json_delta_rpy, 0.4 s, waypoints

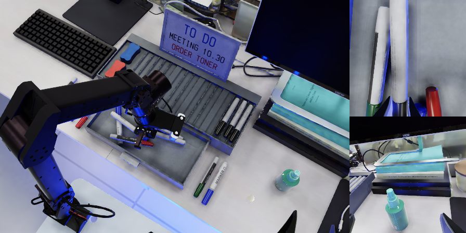R 241 -256 164, 98 19 -8, 18 -97 -17, 88. L 302 198 38, 3 -16 -99, -98 -19 0, 15. Camera 25 -26 867, 38 21 -90, 48 -88 0

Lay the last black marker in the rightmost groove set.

{"right": {"position": {"x": 0.0, "y": 0.0, "z": 0.1}, "rotation": {"roll": 0.0, "pitch": -0.1, "yaw": 0.0}}, "left": {"position": {"x": 11.4, "y": -16.0, "z": 87.8}, "rotation": {"roll": 0.0, "pitch": 0.2, "yaw": 8.6}, "grip": 0.00}}
